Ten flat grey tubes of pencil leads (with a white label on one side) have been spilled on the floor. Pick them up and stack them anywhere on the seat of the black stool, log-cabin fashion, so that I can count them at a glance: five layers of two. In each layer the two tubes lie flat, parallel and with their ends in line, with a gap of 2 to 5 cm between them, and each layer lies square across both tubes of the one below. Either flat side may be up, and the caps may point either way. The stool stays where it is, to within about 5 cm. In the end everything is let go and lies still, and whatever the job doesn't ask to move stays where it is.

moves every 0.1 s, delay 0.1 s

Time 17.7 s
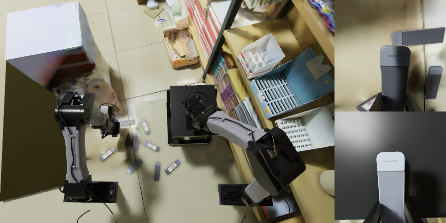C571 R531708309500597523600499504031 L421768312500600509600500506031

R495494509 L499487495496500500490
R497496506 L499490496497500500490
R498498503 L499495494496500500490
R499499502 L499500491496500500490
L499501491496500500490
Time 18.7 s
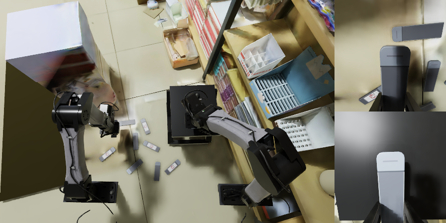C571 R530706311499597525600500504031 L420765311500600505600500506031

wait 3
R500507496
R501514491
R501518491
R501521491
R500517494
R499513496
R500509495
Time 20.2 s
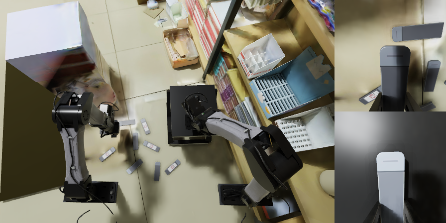C571 R531711310499597526600500504031 L420765311500600505600500506031

R500504496
R498501499
R499500499500500500526
R500500500500500499526
R500500500500500499523
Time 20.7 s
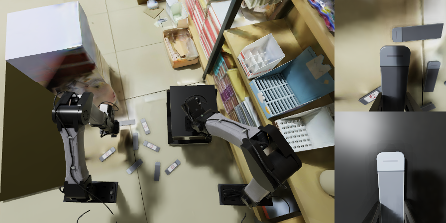C571 R531713309499597525600500504055 L420765311500600505600500506031

hold
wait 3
R501484501
R501469501
R500467502
R489468497501497501500 L505487504
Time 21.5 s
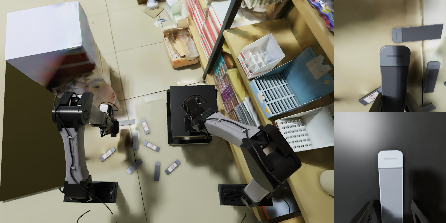C571 R531712309500597524600499504056 L421765311500600506600500506031

R478474490501494501500 L510474509499502500490
R477479488501494501500 L510471510
R474483487500494501500 L513461515498503500490
R474487488500494501500 L514457514496502500490
R477488491500495501500 L512463506495501500490
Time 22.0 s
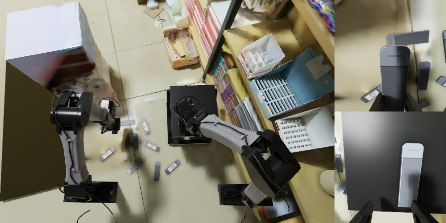C571 R523707305498597523599499512056 L424758316500600507600500503031

R474494488499494501514 L513461503493501500490
R474499486498493500514 L513460500491502500490
R478502487498494499507 L511465498491501500490
R476503485497494499500 L514460500492502500490
R474503485497493499500 L515458499492503500490
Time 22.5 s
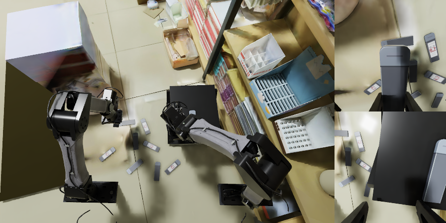C571 R512707300495597523598500522069 L428745322500600504600500498031

R477502488497494500500 L514463497492503500490
R476504486497493500500 L517460500493503500490
R475506484496493499500 L519458499493503500490
R477505486496494500500 L516463497494502500490
R474507484496493500500 L519460499495501500490
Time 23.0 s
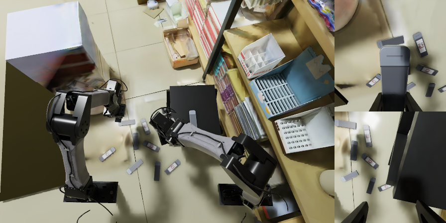C571 R502710295494598521595499531069 L435734326499600500600501492031

R474508483495492500500 L521458500496500500490
R477507486496493500500 L518463499496500500490
R475510483495492500500 L522460500498500500490
R475512482495491499500 L523459500499499500490
R478511485495492499500 L520464499
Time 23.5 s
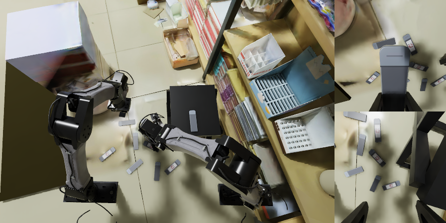C571 R492714290494598519592498540069 L442723330499600499599501488031

R479514485494491499500 L525463500500498499490
R481517485494490498500 L528463498500497499490
R478521485494489498500 L533461499501497499490
R483517485494490498500 L528465498501497500490
R485521485494489498500 L530467495502496500490
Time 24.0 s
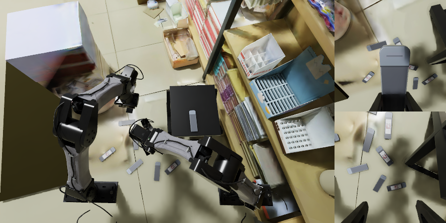C571 R484722286494599516588498548069 L454714333500600502599500487031

R485524487494488498500 L531470492502494500490
R483530487494487498500 L535471492502494500490
R485536487493486498500 L540472491503494500490
R486539488493486499500 L540474491504494501490
R485539491494486500500 L538478488503493501490
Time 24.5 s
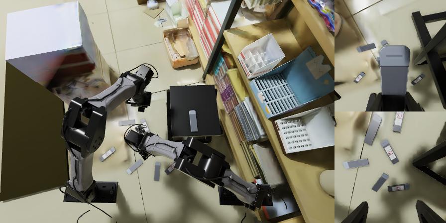C571 R479734282498599510582496558069 L470708331502600506599499488031

R486539494494485500500 L536482487502492502490
R487539496495485501500 L536486486502492502490
R490540498495484501500 L535492484502491502490
R493542499495483501500 L534500481500491503490
R494537500495484501500 L528505482499492504490
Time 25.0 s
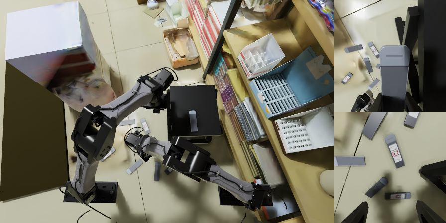C571 R478751281500600506572496569069 L488702327504599512600497491031

R496536504495484501500 L528509483499492504490
R498535507495483501500 L527511482499491505490
R499533510496484501500 L525511482499492505490
R505530513496486501500 L522510483499492505490
R507524513496487501500 L516510484499493505490
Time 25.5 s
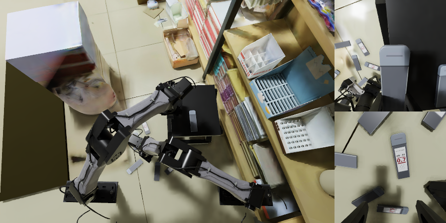C571 R478767282502600503559497581069 L504703321504599514600496496031

R505518512496489501500 L511510487499493505490
R502514511496490502500 L507510489498494505490
R501512509497491502500 L505509491498494505490
R502511506496493502500 L502509491498495505490
R502510505496494501500 L500508491499496505490
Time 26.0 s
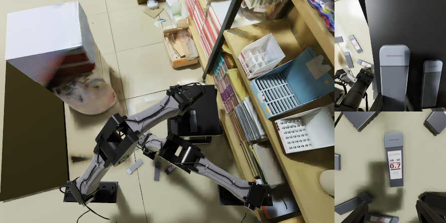C571 R481774286503600502550497587069 L512704318504599515600496500031

R502509505496495501500 L500508491499497505490
R502508505496495501500 L501509492499497505490
R504508504496495501500 L501509493499497505490
R504507503496496501500 L499509494498497505490
R504506501496497501500 L496508494498497505490
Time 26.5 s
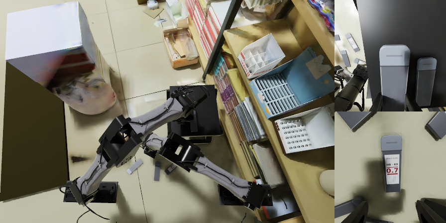C571 R481777288503600502546497589069 L515705316504599515600496501031

R502503501496498501500 L494507495498497505490
R500502501496498502500 L493507495498498505490
R500502501496498502500 L493507495498498505490
R501502500496498501500 L493507495499498505490
R501502500497499501500 L494506496499499505490
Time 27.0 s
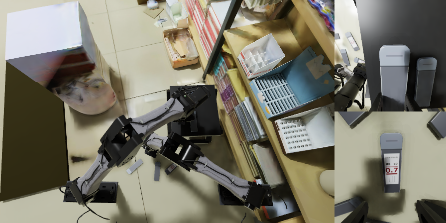C571 R482778288502600501544498590069 L515705316503599515600497503031

L495504497499499504490
R501500498 L497502499
R501500498 L498500500
R501500499
R502500499
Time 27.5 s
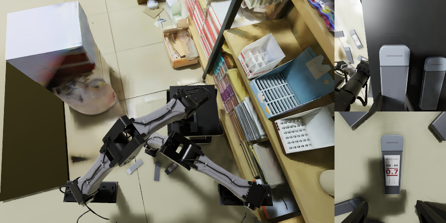C571 R481778289501600499543501590069 L514707315498599514600501504031

R502500499
R503500499
R499508501 L501500489500499499490
R496515503 L502501476500497499490
R494522505 L501507477
R496523504 L504506486502498497490
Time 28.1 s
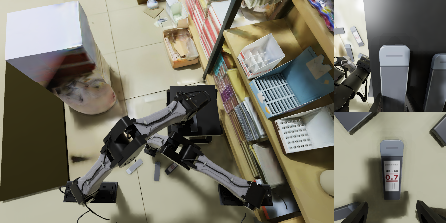C571 R480781290500600499543501590069 L512710310495599511600505505031

R499520502 L508498501505498494490
R501517500 L508497507505499493490
R502511499 L505495507504499494490
R501507500 L504496506504499495490
R501503500 L504497506504499495490
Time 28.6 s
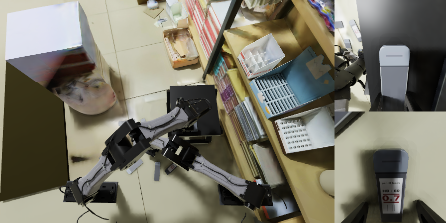C571 R479789290501600499543501590069 L513714306494599510600506505031

L504497506504499495490
R501502500 L504497506504499495490
R501502500 L504497506503499495490
R501502500 L504497506503499495490
R501502500 L504497506503499495490
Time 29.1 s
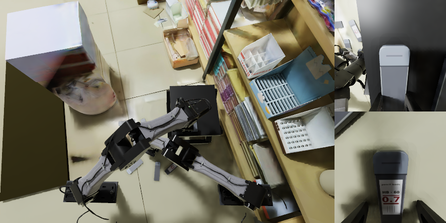C571 R479789290502600499543501590069 L513714306494599511600505505031

R501502500 L504497506503499496490
R501502500 L504498506503499497490
R501502500500500500460 L504498505502499497526
R501502500500500500460 L502498504501500498526
R501502499500500500460 L500498503501500499523
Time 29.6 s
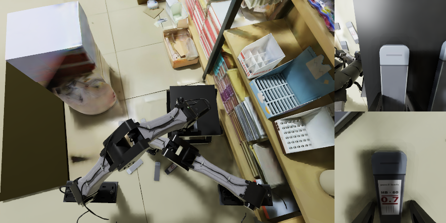C571 R479789291502600499543500590042 L514714307498599513600501506044

R500502497499499500468 L498498499
R500502497499499500470 L497498496
R500502497499499500470 L497497497
R500502497500500500470 L497497497
R500493497 L497481497
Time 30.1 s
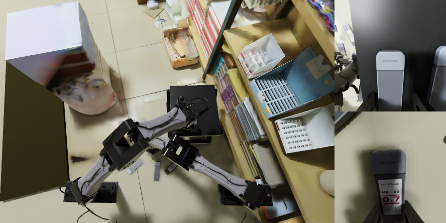C571 R479789291502600499544500590032 L515714309500599515600499506056

R500485498 L497465497
R501483498 L488457502498504501500
R500482499 L480453509497508499500
R496481501 L475459511496510499500
R494467497500499499490 L469475511494513500500
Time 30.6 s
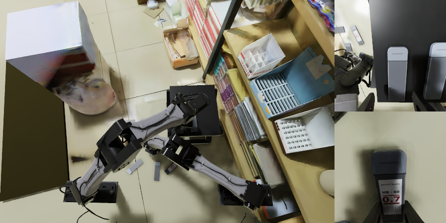C571 R481789290502600498544501590032 L511704310499599514600500504056

R493453492500497499490 L467491507492516501500
R490440489500496498490 L465502503491519501500
R480439496501496501490 L473504499492516501500
R472433499503496503490 L475504501493517500514
R476431497503496503490 L476503503494518498514
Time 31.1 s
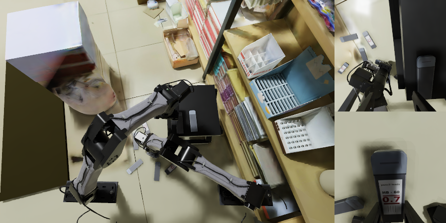C571 R484782284508600495541502591032 L497701316498600508600503491059

R485429491502495500490 L472505505493519498507
R486439493502496500490 L478503507495515497500
R487438494502496501490 L480505509496516497500
R491436493502496500490 L480508508496518497500
R495430491502496499490 L476511509496519497500
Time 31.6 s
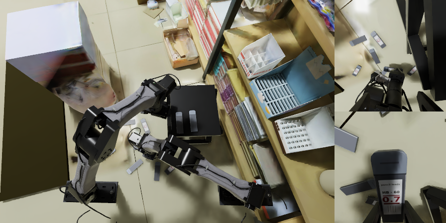C571 R481767280509599494537502593032 L484704319496600502597505475069

R491436495502496501490 L481508509496516496500
R492434497503496502490 L481511510497516496500
R498434498503496502490 L481514509497517497500
R504431496503496501490 L477519509496519497500
R500438498503497502490 L482517507497516497500
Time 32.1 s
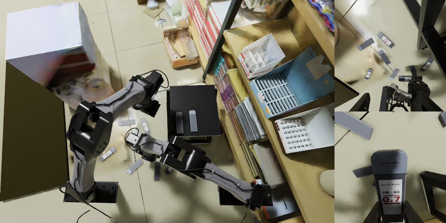C571 R482752277511599493534503594032 L472707323495600499592504460069

R500437501504497503490 L482522507497516497500
R504437503504497503490 L483527505497517498500
R510433503503496502490 L480531505497518498500
R507439505504497503490 L484529504496514498500
R509440509504497504490 L484535503497515498500
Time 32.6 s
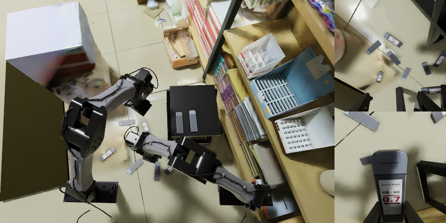C571 R485737275510599494530503595032 L463711327496600499584503446069

R515441513504497503490 L483541503497516498500
R521438517504497503490 L480548502497518498500
R517445517504497503490 L484542502497515498500
R519447521504496504490 L486544501499516497500
R522451524504495503490 L489545501500517496500
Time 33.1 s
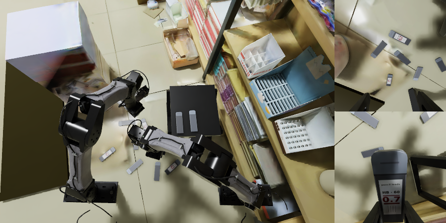C571 R489723279507600495527503596031 L454721328496600499575502434069

R529451527504494503490 L488551500501518495500
R524456524504495503490 L490546500500514496500
R524459525504494503490 L492547500501515495500
R524462527504493502490 L494549501502516493500
R530466532504491502490 L494555499502518492500
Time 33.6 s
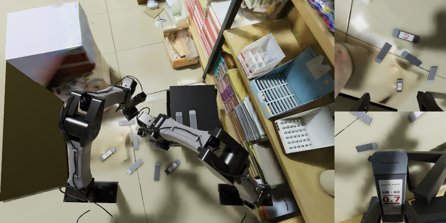C571 R497714288504600495523504597031 L448733329497600502564503423069

R533467536504491502490 L492559497501519492500
R533468537504490502490 L493557498501520492500
R532470536504489502490 L494555499502520491500
R527471531504489502490 L496548499502519492500
R526471533505489503490 L495548498501519492500
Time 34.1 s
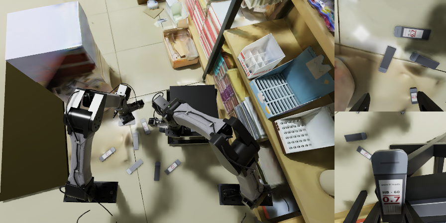C571 R509712301504600494515506599031 L441750329502600504548503412069

R525471535505489503490 L494549497500520492500
R522471535506490503490 L494546497499519493500
R520473533506491503490 L496542501500517493500
R518477527505491502490 L499535505502516493500
R516479522504492501490 L502532505502514492500
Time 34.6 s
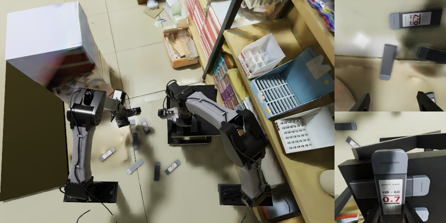C571 R519710312502600495506505600031 L435764328505600502532501405069

R514481519503493500490 L502530501501512493500
R512483516503495500490 L503527498500510493500
R511486512502496499490 L504524497499508494500
R511489509501497499490 L504522497499507494500
R511490509501497499490 L504522497499507494500
